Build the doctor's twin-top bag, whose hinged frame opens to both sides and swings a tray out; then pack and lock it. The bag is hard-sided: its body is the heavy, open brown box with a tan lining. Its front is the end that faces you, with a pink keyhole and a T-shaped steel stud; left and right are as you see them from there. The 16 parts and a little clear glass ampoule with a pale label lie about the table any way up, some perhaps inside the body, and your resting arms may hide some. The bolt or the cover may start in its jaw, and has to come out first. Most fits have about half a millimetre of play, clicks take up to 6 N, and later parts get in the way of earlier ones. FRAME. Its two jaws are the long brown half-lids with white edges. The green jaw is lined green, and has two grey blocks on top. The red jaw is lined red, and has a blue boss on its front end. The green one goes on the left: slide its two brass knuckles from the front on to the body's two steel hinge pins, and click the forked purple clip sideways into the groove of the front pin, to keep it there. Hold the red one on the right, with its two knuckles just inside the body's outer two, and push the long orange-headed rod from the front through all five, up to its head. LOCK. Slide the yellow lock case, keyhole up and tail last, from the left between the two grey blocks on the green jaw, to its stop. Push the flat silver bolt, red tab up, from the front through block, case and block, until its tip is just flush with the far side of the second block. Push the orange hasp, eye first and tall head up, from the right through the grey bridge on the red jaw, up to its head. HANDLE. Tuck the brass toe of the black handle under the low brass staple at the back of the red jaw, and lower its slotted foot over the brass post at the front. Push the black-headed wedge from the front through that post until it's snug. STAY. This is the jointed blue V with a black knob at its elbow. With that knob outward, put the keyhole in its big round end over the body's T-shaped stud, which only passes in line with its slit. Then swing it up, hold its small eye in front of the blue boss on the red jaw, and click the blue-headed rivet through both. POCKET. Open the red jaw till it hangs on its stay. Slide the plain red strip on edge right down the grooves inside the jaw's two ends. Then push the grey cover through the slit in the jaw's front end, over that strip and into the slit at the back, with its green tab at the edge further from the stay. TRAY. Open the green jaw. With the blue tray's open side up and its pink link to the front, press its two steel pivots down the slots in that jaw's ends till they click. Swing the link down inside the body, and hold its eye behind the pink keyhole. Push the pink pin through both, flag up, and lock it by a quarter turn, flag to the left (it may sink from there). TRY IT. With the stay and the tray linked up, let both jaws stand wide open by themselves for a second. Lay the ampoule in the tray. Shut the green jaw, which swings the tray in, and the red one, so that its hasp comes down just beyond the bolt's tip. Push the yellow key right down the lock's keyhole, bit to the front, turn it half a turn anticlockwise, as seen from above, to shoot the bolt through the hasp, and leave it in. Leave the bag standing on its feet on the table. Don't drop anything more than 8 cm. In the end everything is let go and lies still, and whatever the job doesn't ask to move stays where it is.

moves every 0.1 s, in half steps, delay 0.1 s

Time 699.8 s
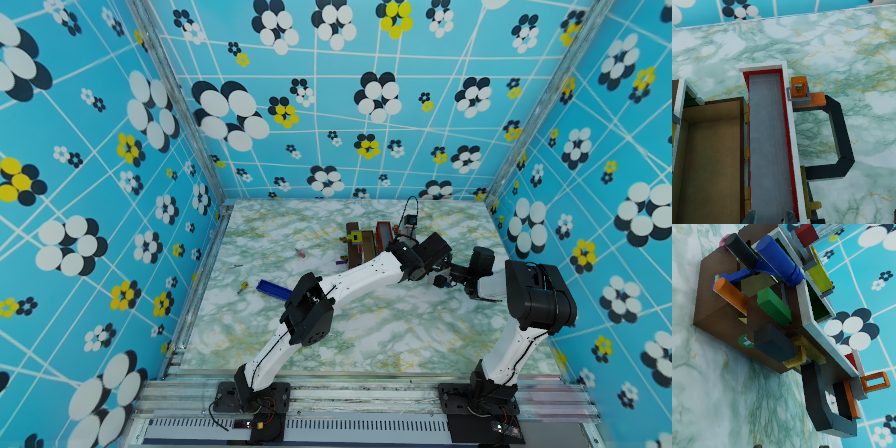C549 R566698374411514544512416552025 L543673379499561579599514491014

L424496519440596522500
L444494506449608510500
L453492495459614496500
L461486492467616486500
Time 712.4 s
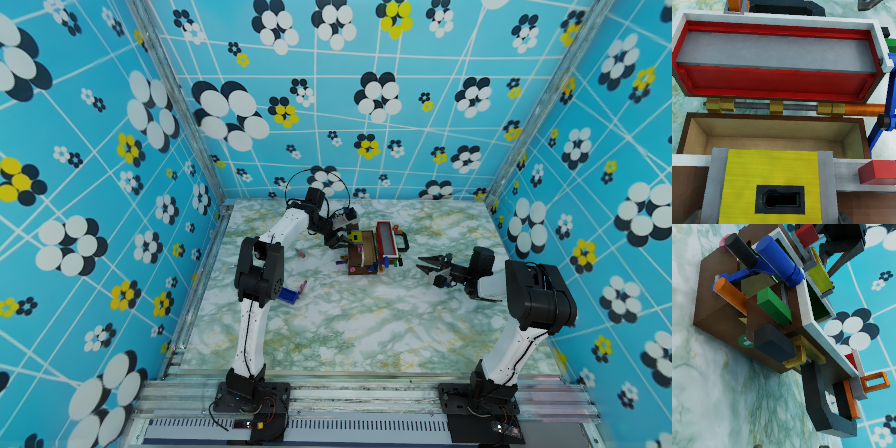C549 R566698374411514544512416552025 L512691395580560504505500400061

L506494498
L504494499
L504494499
L504494499
L504494499
L504494499
L504494499
L504494499
L509492499501502497514
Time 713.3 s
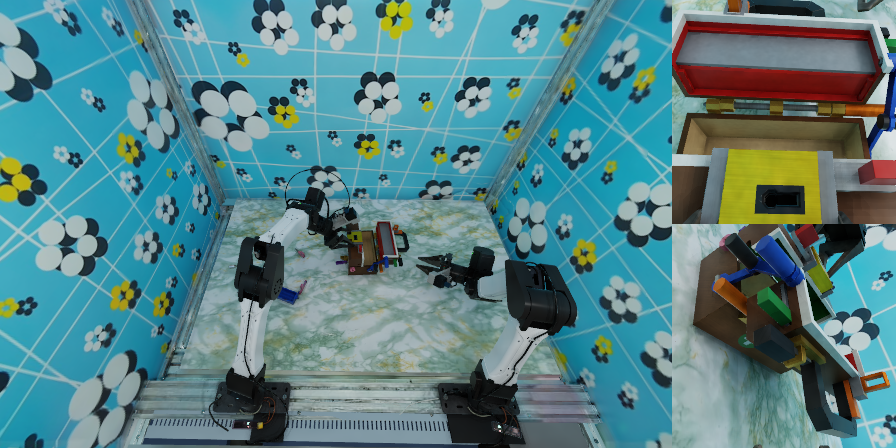C549 R566698374411514544512416552025 L512691395580560504505500400061

L512488500501502497508
L509490499
L509492496
L508494497
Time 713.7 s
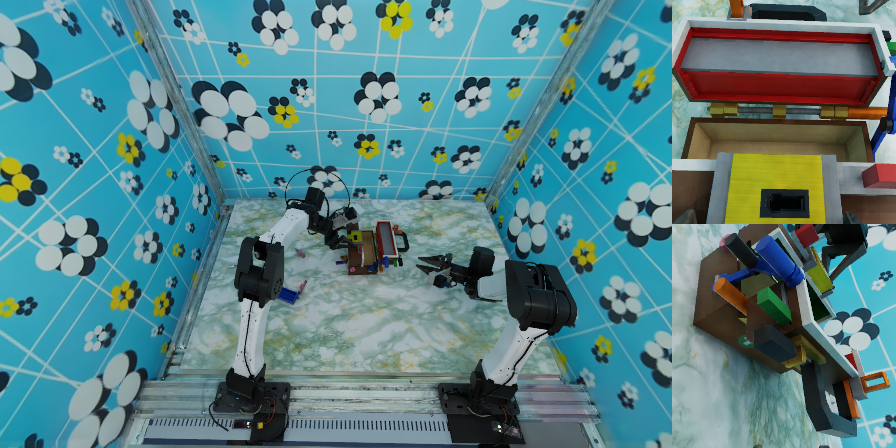C549 R566698374411514544512416552025 L512691395581559504505501400069

L507496496
L505496497
L505498497
L505498497
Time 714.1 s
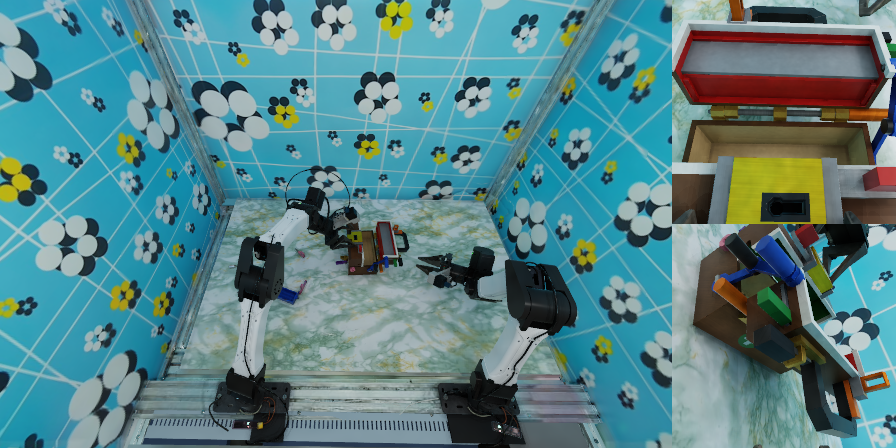C549 R566698374411514544512416552025 L513691395581558505504502400069

L504498495
L504498495
L504498495
L506498494
L506498494
L504498495
L504498495
L504498495
L504498495
L504498495
L504498495
L504500495
L502502496
L501504497
L499504498
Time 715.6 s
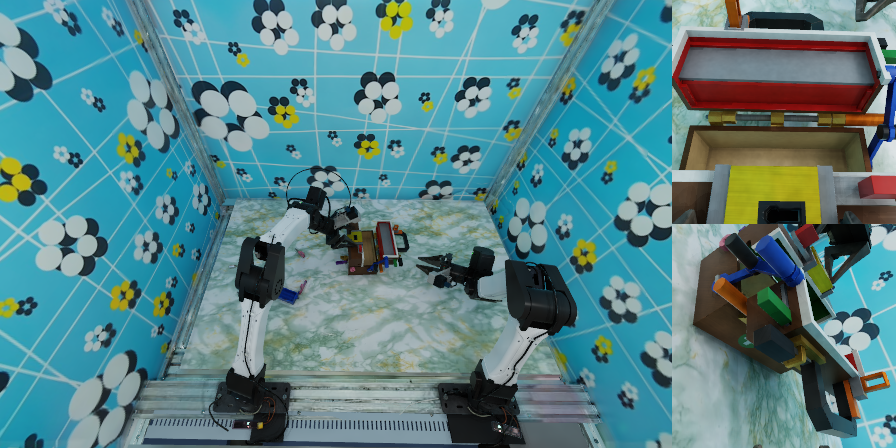C549 R566698374411514544512416552025 L513690395581558504504501400069

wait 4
L497506499
L497510499
L497508499
L497508499
L499506498500500500495
L497506499500500500495
L497506499500500500494
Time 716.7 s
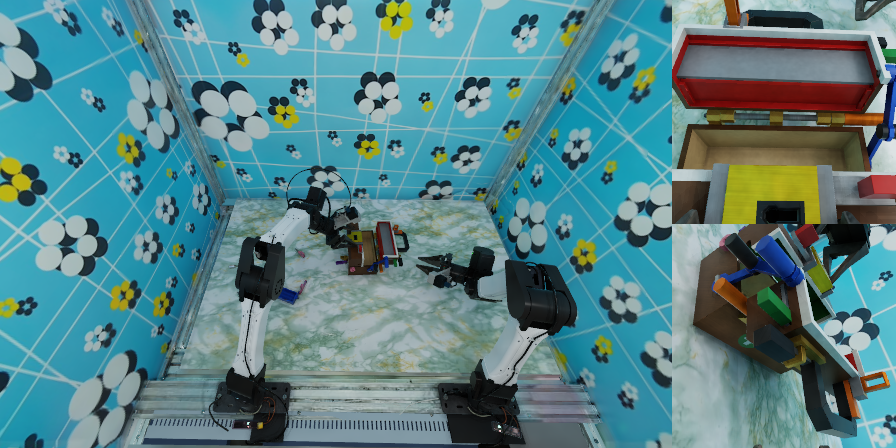C549 R566698374411514544512416552025 L513690395581558504504500400066

L499506498500500500494
L497506499500500500494
L497506499500500500494
L497506499500500500495
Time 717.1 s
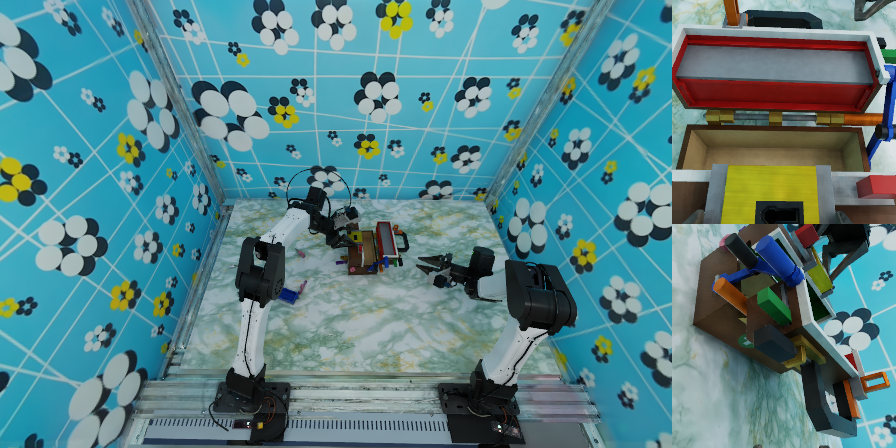C549 R566698374411514544512416552025 L513690395581558503504500400061

L497506499501500502495
L497506499500500500507
L497506499
L497506499
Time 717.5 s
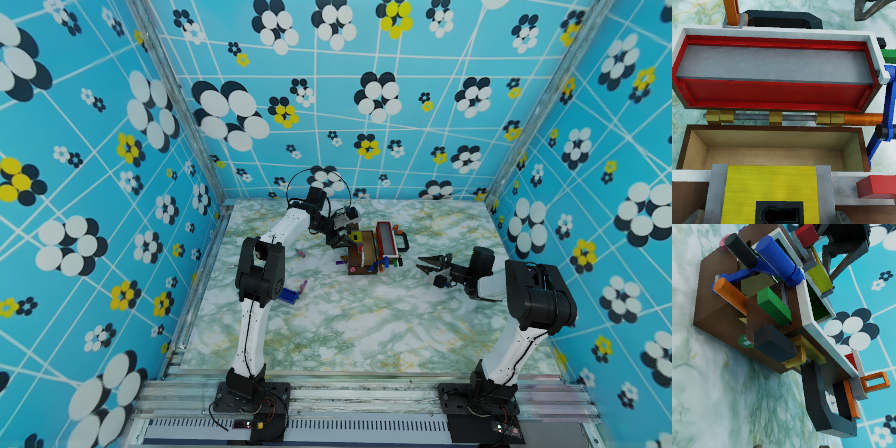C549 R566698374411514544512416552025 L513690395581558503504500400061

L497506499
L497506499
L497506499
L497506499
L499506498
L499506498
L500506500
L497506499
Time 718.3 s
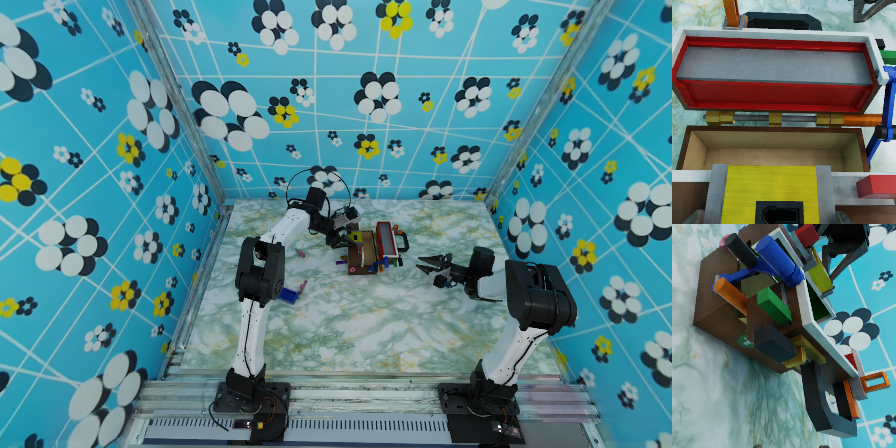C549 R566698374411514544512416552025 L513690395582557503504500400061

L497506499
L494502502500500500500
L491498501501500497500
L486496500499500496500
L483494499500500493500
L471492500501500490500
L460490497501500487500
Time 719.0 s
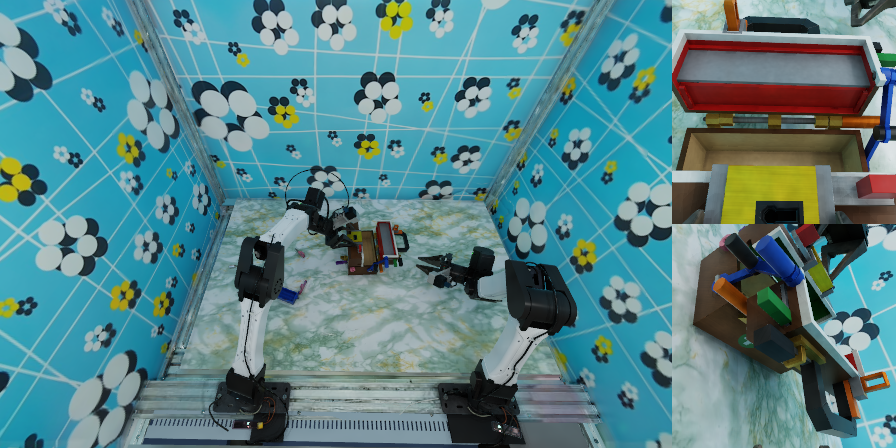C549 R566698374411514544512416552025 L513690395584554502503500400061

L450492497501498487500
L444492498502498489500
L438496500502496492500
L435502500500496493500
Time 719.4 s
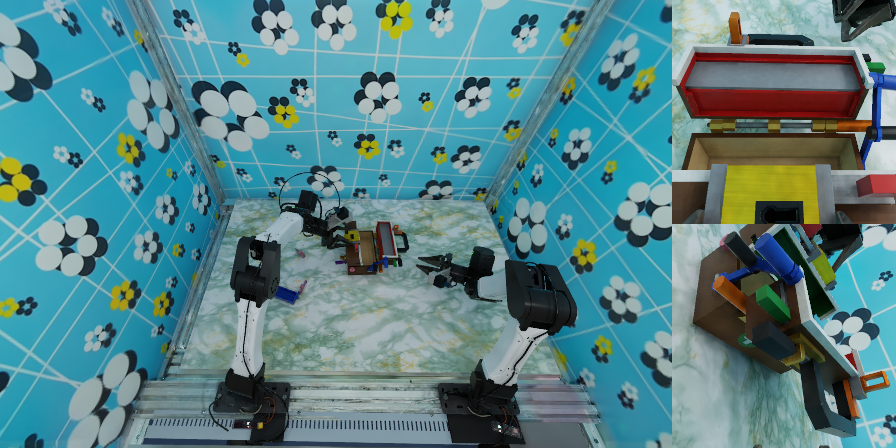C549 R566698374411514544512416552025 L510689395589545502501501400061

L432508499499494496500
L432514499498494497500
L435520500498494497500
L440526499498494497500
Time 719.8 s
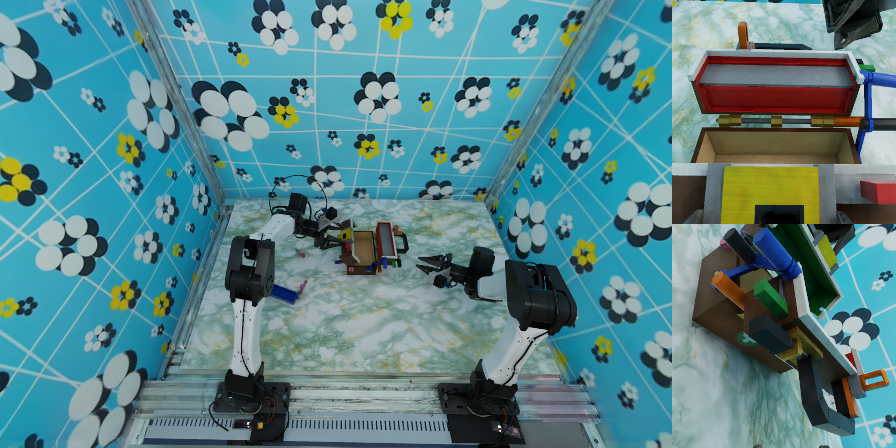C549 R566698374411514544512416552025 L504689395593536501501502400061

L444532498498494497500
L450534500499494496500
L463532503
L466532503498496501500
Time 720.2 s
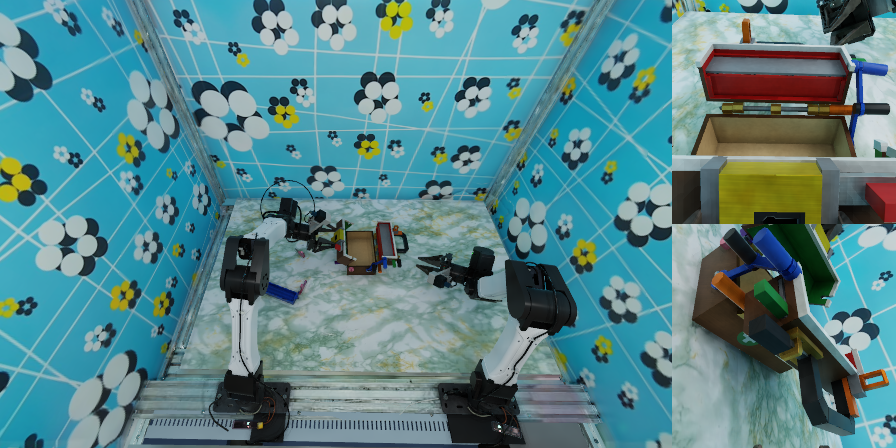C549 R566698374411514544512416552025 L497691394596529502502501400061

L473532503498496501500
L473534503498496501500
L475534502
L477536501499496503500
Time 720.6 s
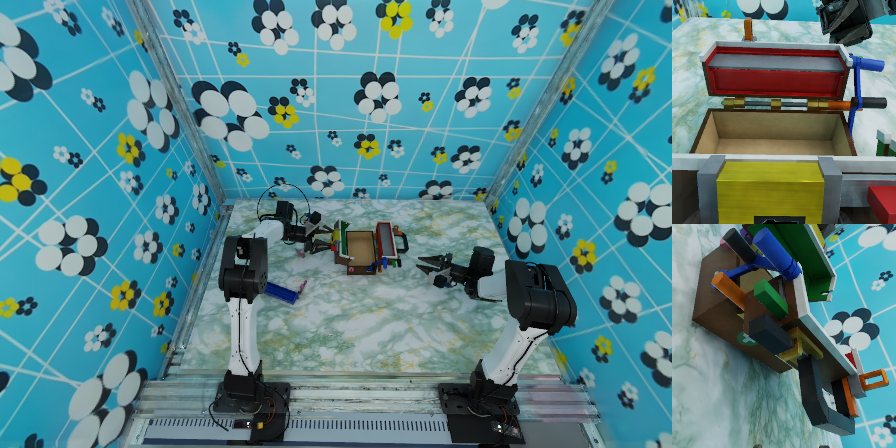C549 R566698374411514544512416552025 L495692394597526502502501400061

L475538502499496503500
L478538503
L479538504499496506500
L482536502499496506500
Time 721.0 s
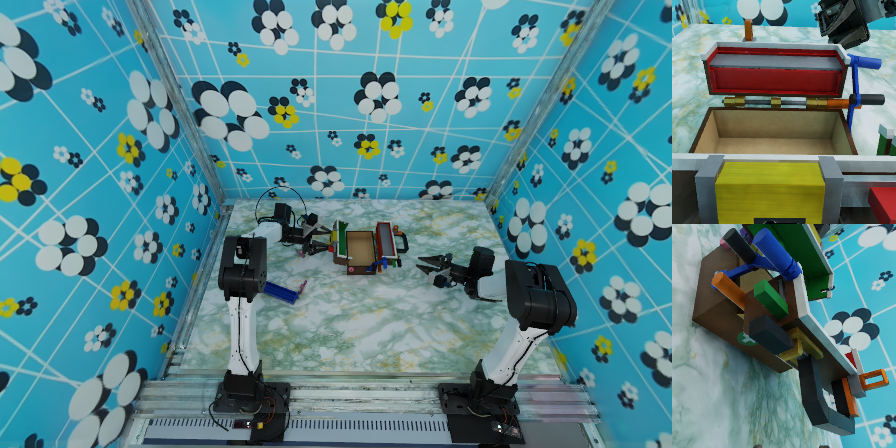C549 R566698374411514544512416552025 L494693394597523502502501400061

L485534503498496508500
L487532502498496508500
L489528502499496510500
L489528502498496511500
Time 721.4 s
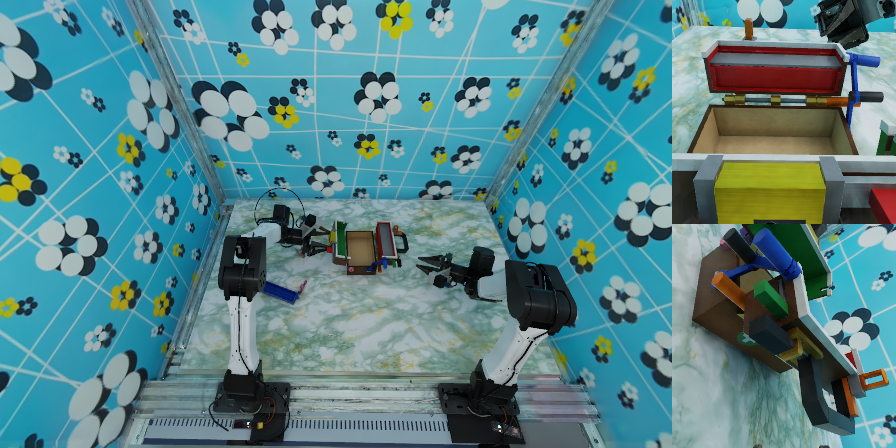C549 R566698374411514544512416552025 L493694394598521502502501400061

L489528502498496511500
L491528504498496511500
L491528504499496510500
L491528504499494510500
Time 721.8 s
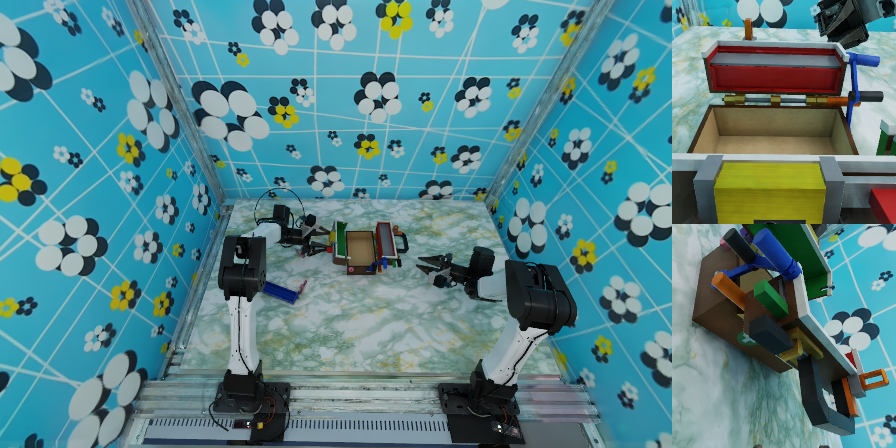C549 R566698374411514544512416552025 L493694394598521502502501400061

L491528504499494510500
L491528504498496511500
L492526503498496511500
L492526503499496513500
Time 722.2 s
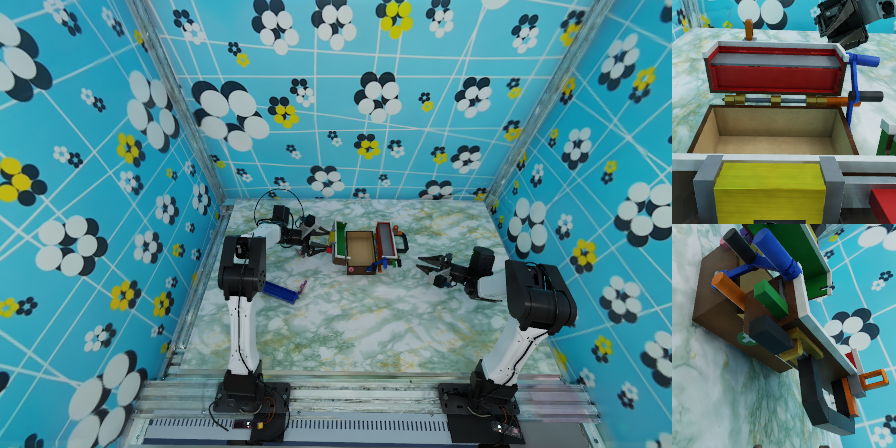C549 R566698374411514544512416552025 L493694394598520502502501400061

L493526504499496513500
L493526504499496513500
L493524504499496513500
L493524504499496513500
L493524504498496511500
L493524504498496511500
L493524504498496511500
L493524504499496513500
L493526504499496513500
L493524504498496511500
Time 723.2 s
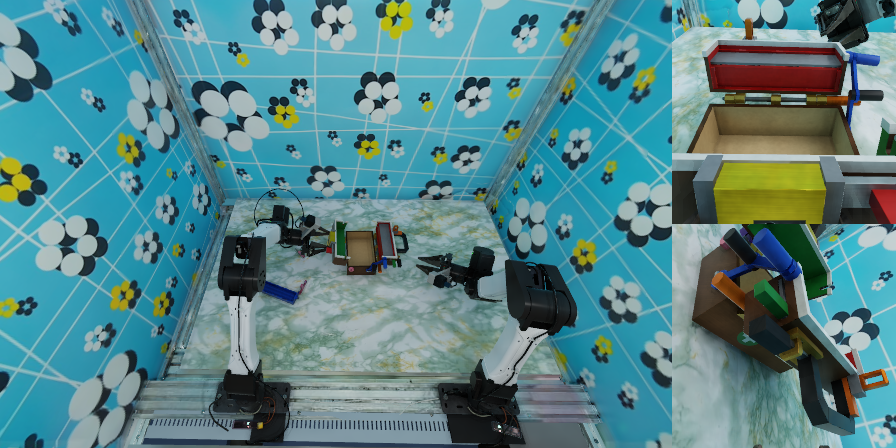C549 R566698374411514544512416552025 L492694394598521502502501400061

L493524504498496511500
L493524504498496511500
L493522504498496511500
L495522503499496510500
L495522503499496510500
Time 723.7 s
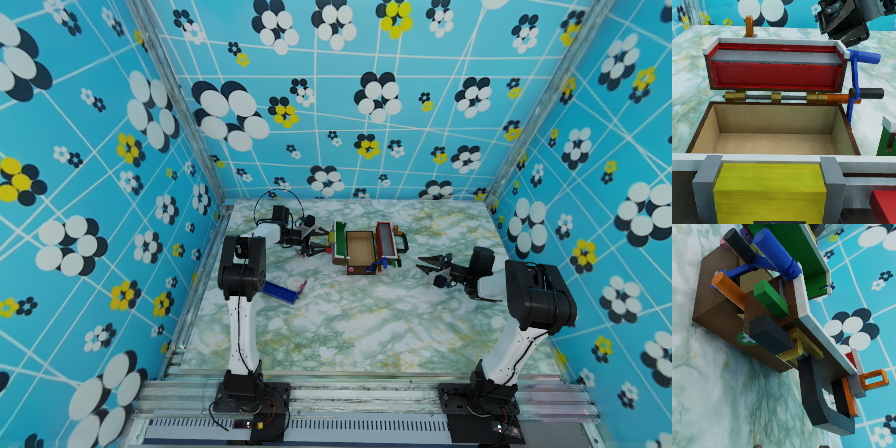C549 R566698374411514544512416552025 L492695394598521502502501400061

L492524503499498503509
L488526500499498496500
L486530500498500489500
L487528499499500484500
L494518499499502484500
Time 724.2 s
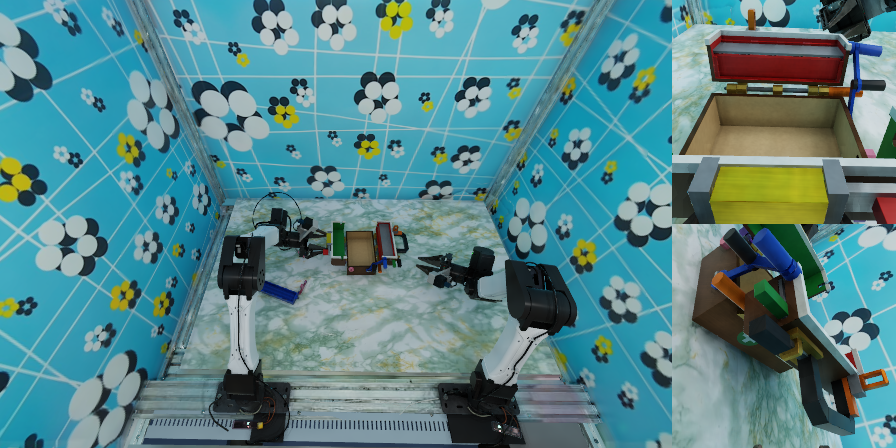C549 R566698374411514544512416552025 L491697394598518503503501400061

L494516499501500490500
L496512501
L497508499
L497506499
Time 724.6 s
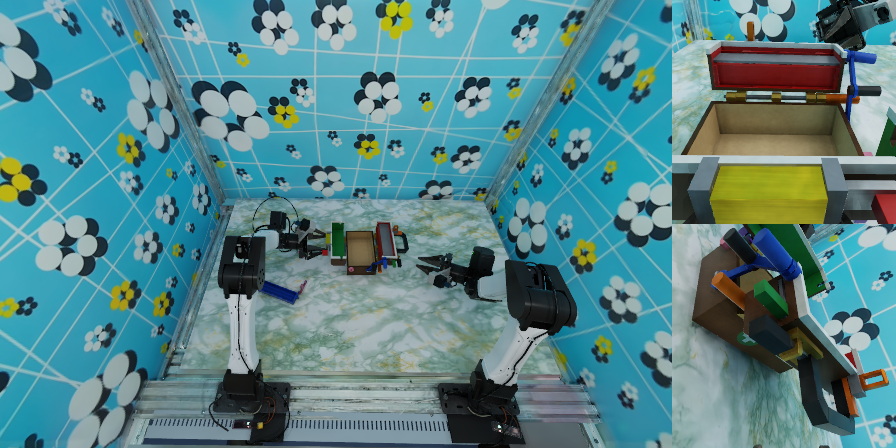C549 R566698374411514544512416552025 L490698394599512502502501400061

L497506499
L497506499
L497506499
L497506499
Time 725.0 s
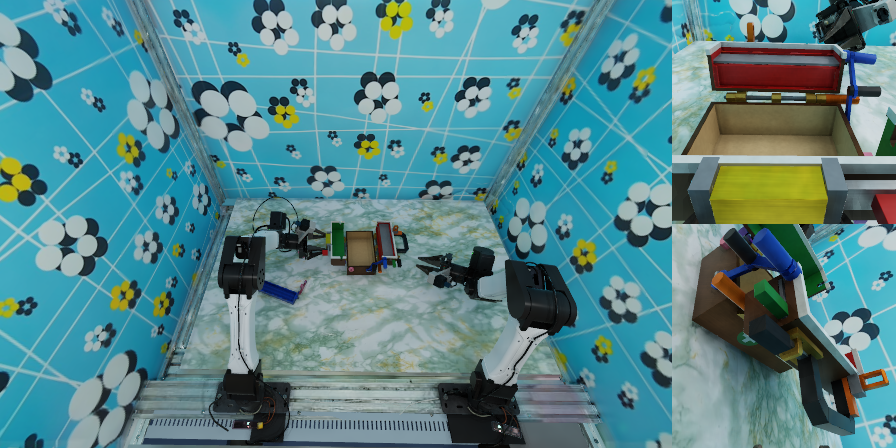C549 R566698374411514544512416552025 L490698394599512502502501400061

L497506499
L497506499
L497506499
L497506499
L497506499
L497506499
L497506499
L497506499
L497506499
L497506499
L497506499
L497506499
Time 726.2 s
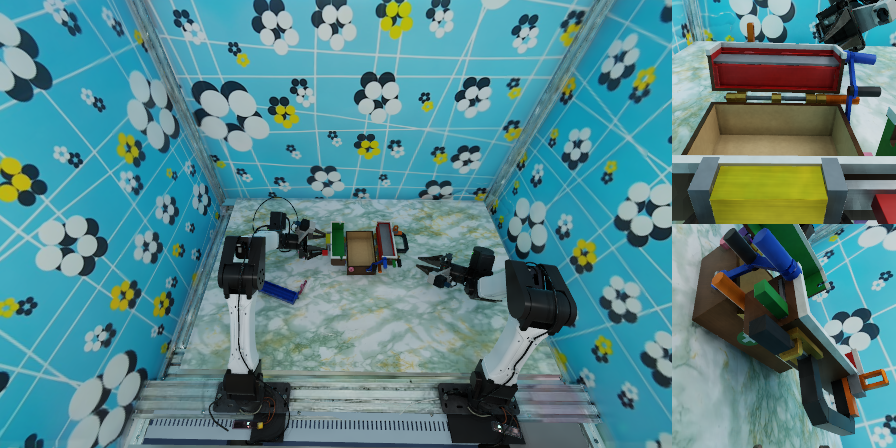C549 R566698374411514544512416552025 L490698394599512502502501400061

L497506499
L497506499
L497506499
L497506499
L497506499
L497502499
L498500501500500500500
L498500501500500500514
L498500501500500500508
hold
L498492504
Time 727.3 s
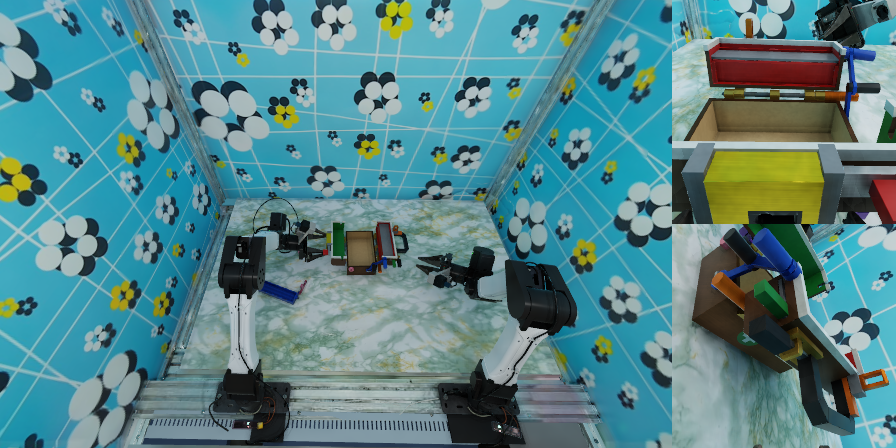C549 R566698374411514544512416552025 L490699393599512502502500400070

L499488506
L499488506
L499488506
L499488506
L499488506
L499488506
L499488506
L499488506
L499488506
L499488506
L499488506
L499488506
L499488506
L499488506
L499490506
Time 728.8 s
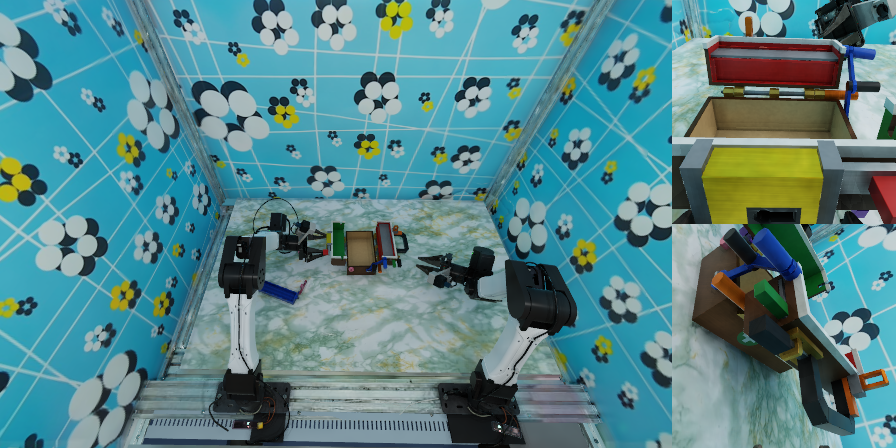C549 R566698374411514544512416552025 L490699393599512502502500400070

L499490503
L499490503
L499490503
L499490503
L499490503
L499490503
L499490503
L499492503
L501492502
L500494500
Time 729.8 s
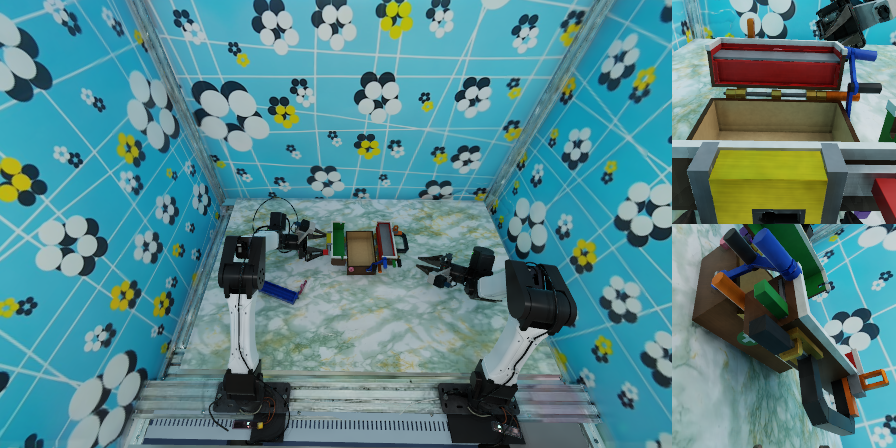C549 R566698374411514544512416552025 L490699394599512502502501400070

L500494500
L500494500
L500494500
L500494500
L500494500
L490494499
L478492500
L463484498
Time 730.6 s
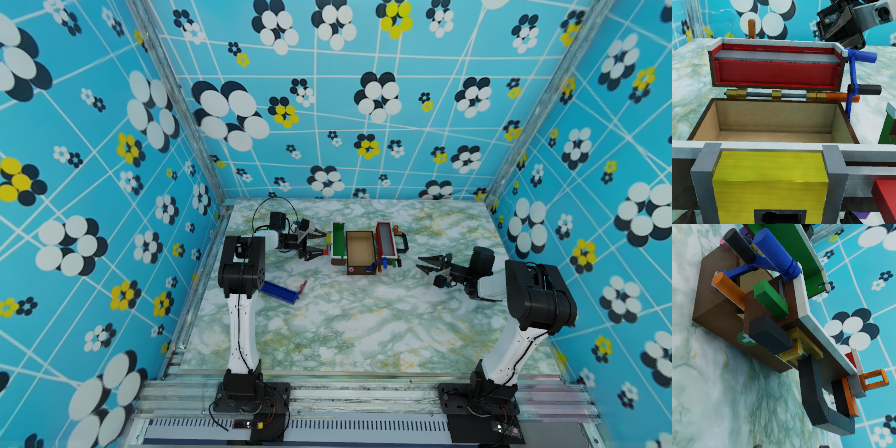C549 R566698374411514544512416552025 L489698394599513502502500400070

L454482492
L468450480492502498500
L486418468484504501500
L516404451461504514500
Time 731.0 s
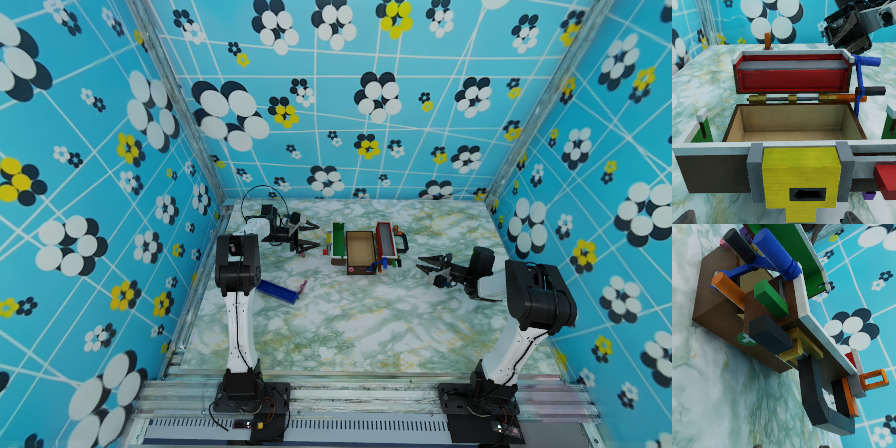C549 R566698374411514544512416552025 L482691397599514504504505400070

L535398441441502527500
L540422430424496540500
L543442427416492548500
L534470428412486555500
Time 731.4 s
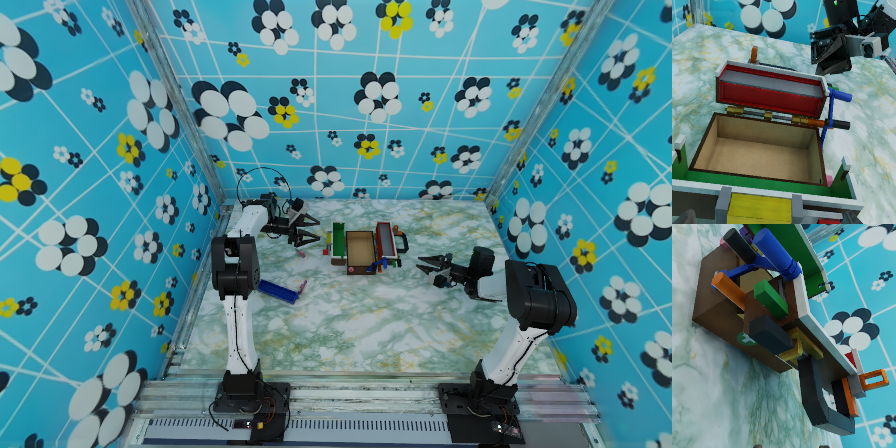C549 R566698374411514544512416552025 L485678392597525500505481402070

L522492431410478559500
L512502430412470563500
L505502427417466564500
L497500430424460567500
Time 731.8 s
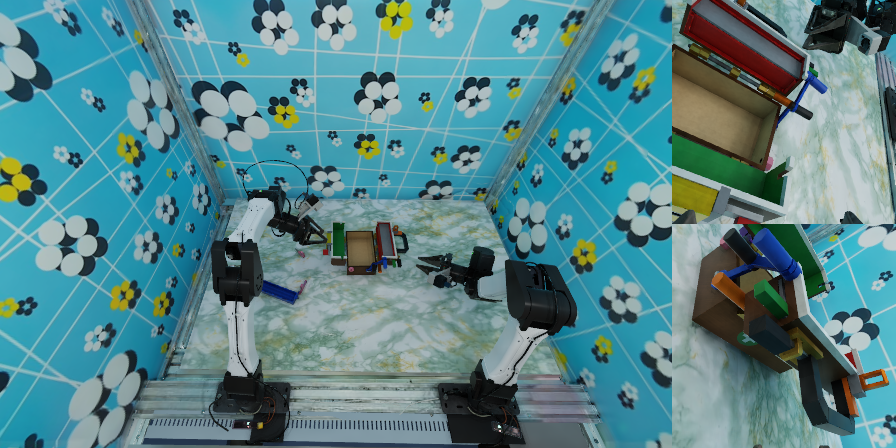C549 R566698374411514544512416552025 L489676383587549493524447419070

L491502432430456568500
L482506436435450569500
L475510437441446570500
L468512440449440572500
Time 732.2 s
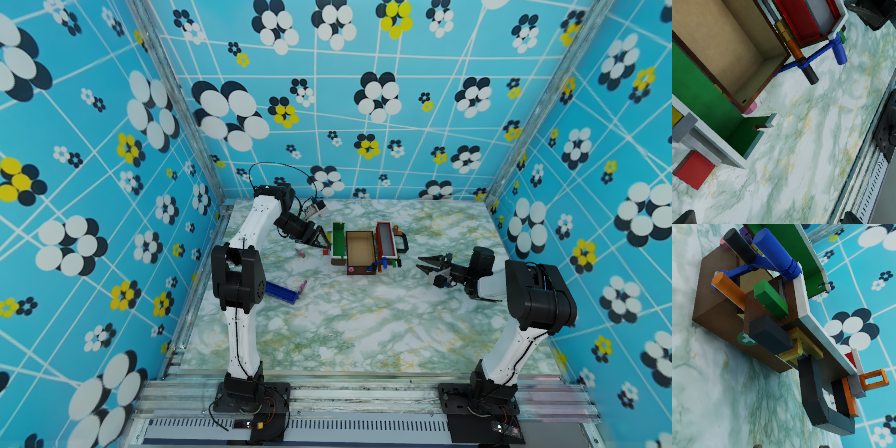C549 R566698374411514544512416552025 L488677375570571488556436448070

L463514440455436573500
L456520440462432573500
L450526442467428574500
L443532446474424574500
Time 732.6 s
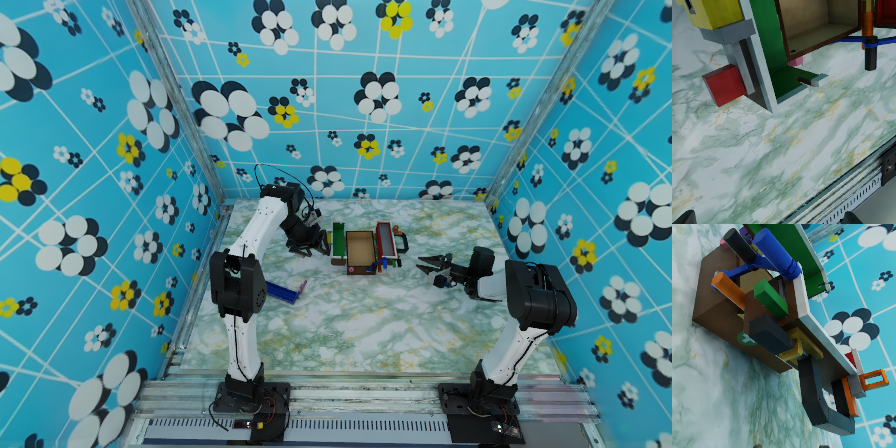C549 R566698374411514544512416552025 L484679367547588488586452482070

L439532451483420573500
L435532459495418573500
L433530467504416572500
L432530477516416568500
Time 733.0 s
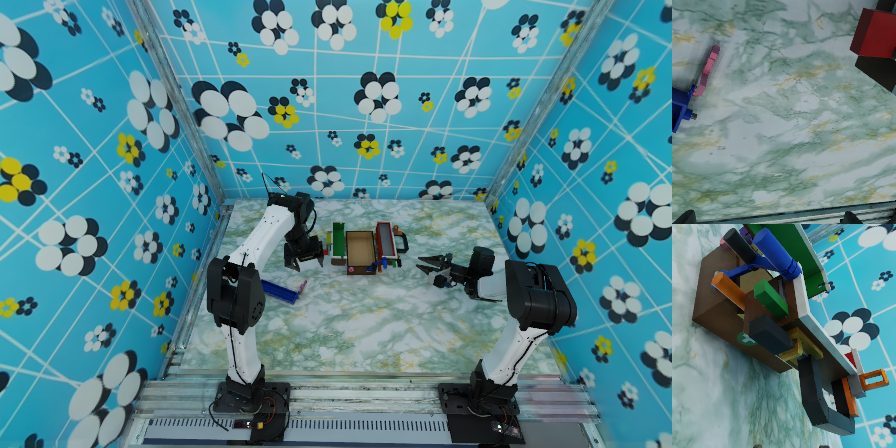C549 R566698374411514544512416552025 L477684358519598488597484520070

L431530483525416567500
L429532487534416563495
L428530492543416562495
L430534498553418556495
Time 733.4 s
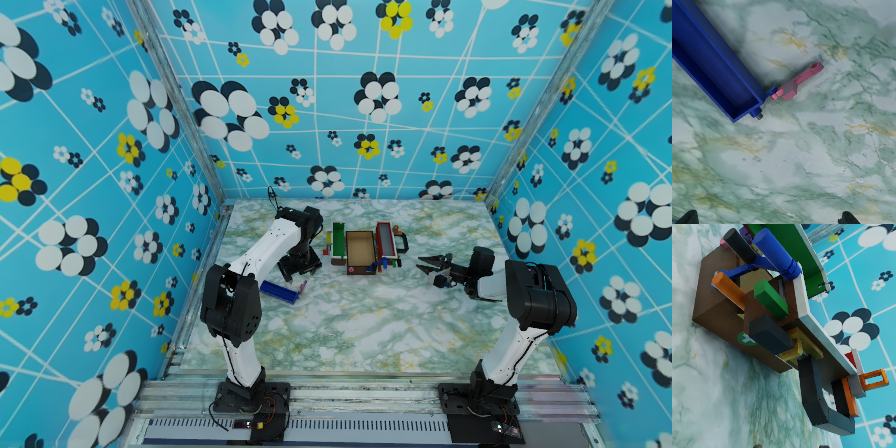C549 R566698374411514544512416552025 L468692352487599497579512560065

L430534503561420553495
L438534507561432546495
L448532515561442539500
L459528517556454530500
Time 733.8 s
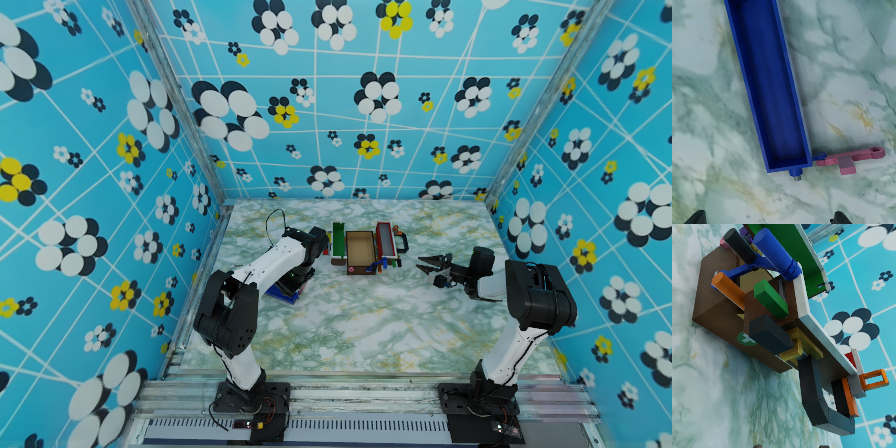C549 R566698374411514544512416552025 L461699350466594508554513583060

L468524516548464526500
L477516515538478518500
L483514514529486515500
L486512507518494512500
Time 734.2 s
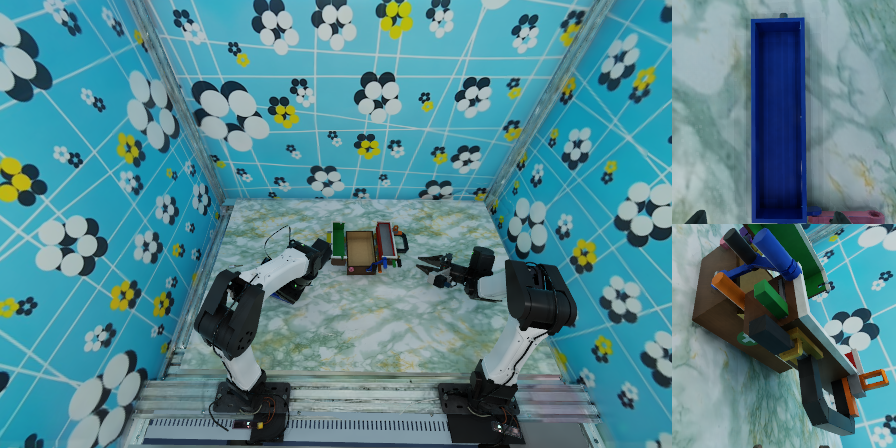C549 R566698374411514544512416552025 L457705351456588517538501593060

L489508505512498511500
L488504500508502512500
L489504498506502513500
L487502494503502512500
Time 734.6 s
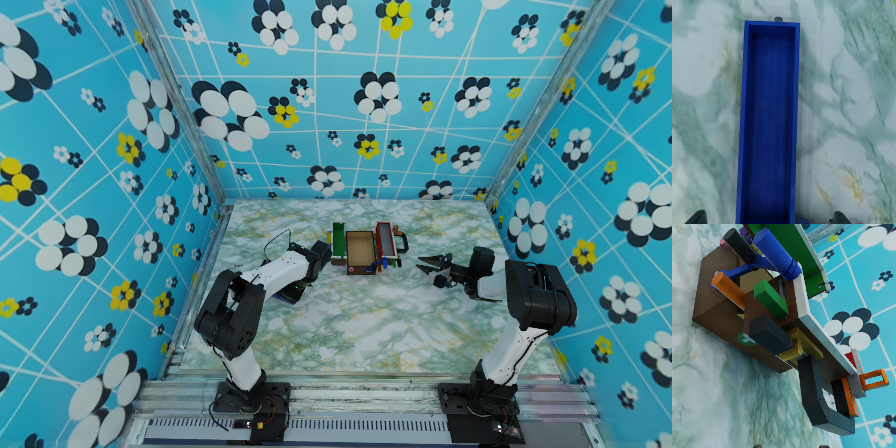C549 R566698374411514544512416552025 L457706353456587521535495594060

L488500493502504513500
L487500492502504513500
L487500492500504514500
L487500492500504514500
L487500492500504514500
L487500492500504514500
L487500492499504513500
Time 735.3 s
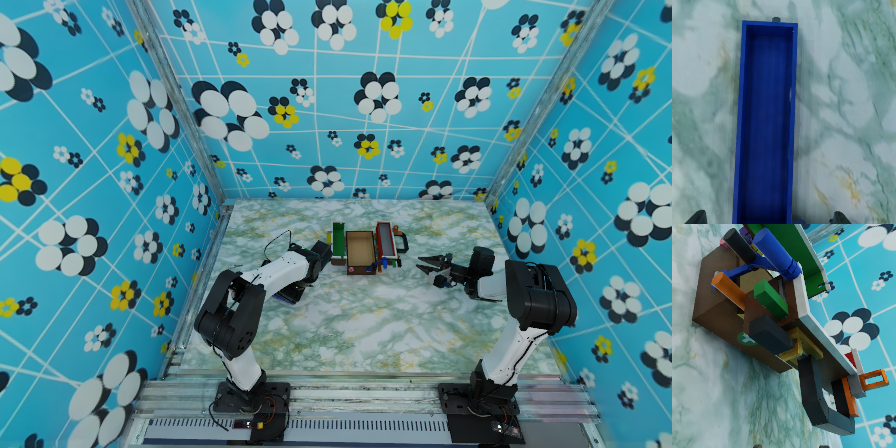C549 R566698374411514544512416552025 L457706353455587522535494594060

L487502492499502510500
L488502493498502508500
L491500494498502508500
L492500496499502506500
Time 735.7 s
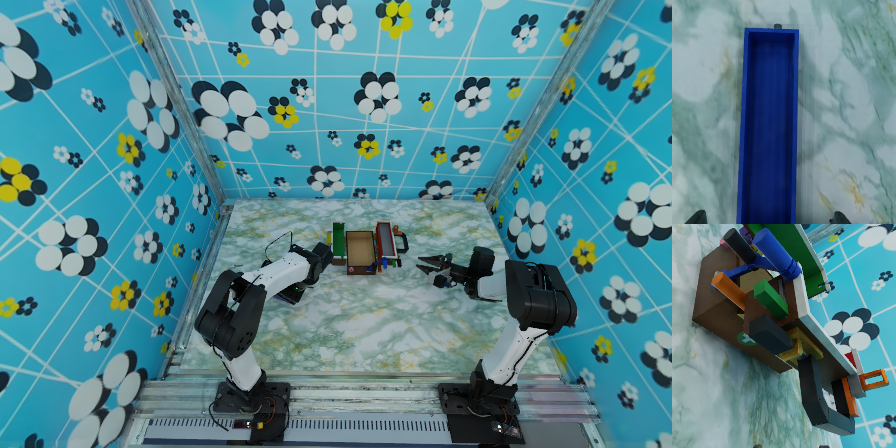C549 R566698374411514544512416552025 L456706353453585523536495593060

L494500494
L494502494
L494502494
L494502494
L494500494
L494500494
L495500496
L495500496
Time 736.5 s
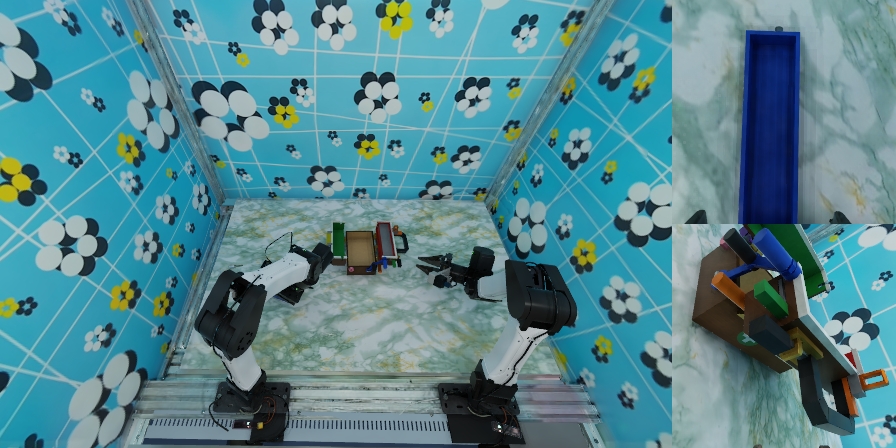C549 R566698374411514544512416552025 L456706352452585523536495593060

L495500496
L495500496
L495500496
L490508499
L483516504499500503500
L476530511
L474538515
L475536516
